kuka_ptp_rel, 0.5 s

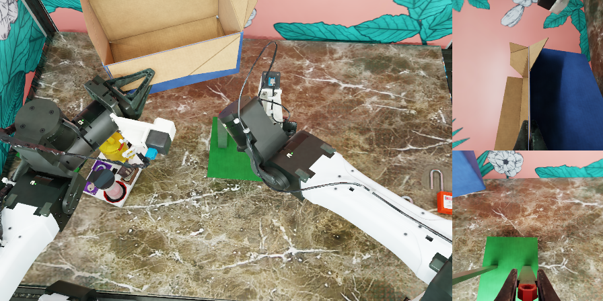R joints 48 100 82 -34 34 38, 369 -34 207, 75 1 -66, -2 -100 -4, 20. L joints -10 63 46 18 27 89, 358 165 354, 80 -60 1, -1 -2 -100, 3. Camera -3 3 873, 41 5 -91, 6 -100 -2

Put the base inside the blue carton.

R: PTP_REL {A1 0.13, A2 5.50, A3 -4.11, A4 -1.52, A5 -2.80, A6 1.37}
R: GRIP(4.9)
L: PTP_REL {A1 -0.06, A2 0.07, A3 0.05, A4 0.01, A5 -0.06, A6 0.00}
L: GRIP(0.0)
